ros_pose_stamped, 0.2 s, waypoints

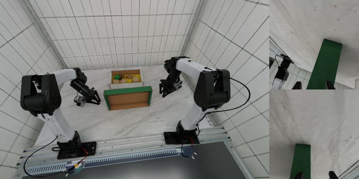R 257 -240 121, -12 27 -95, -97 -23 6, 32. L 254 195 103, -28 -59 -76, 94 -1 -35, 29. Camera -164 -1 675, 66 -7 -75, -11 -99 0
right_pose: {position: {x: 0.2569, y: -0.2400, z: 0.1212}, orientation: {x: -0.772, y: 0.617, z: 0.135, w: 0.070}}
right_gripper: {position: 0.0324}
left_pose: {position: {x: 0.2540, y: 0.1947, z: 0.1026}, orientation: {x: 0.625, y: 0.698, z: -0.335, w: 0.097}}
left_gripper: {position: 0.0289}

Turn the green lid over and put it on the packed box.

right_pose: {position: {x: 0.2604, y: -0.2309, z: 0.1296}, orientation: {x: -0.695, y: 0.661, z: 0.256, w: 0.119}}
right_gripper: {position: 0.0331}
left_pose: {position: {x: 0.2541, y: 0.1948, z: 0.1028}, orientation: {x: 0.627, y: 0.697, z: -0.332, w: 0.101}}
left_gripper: {position: 0.0294}
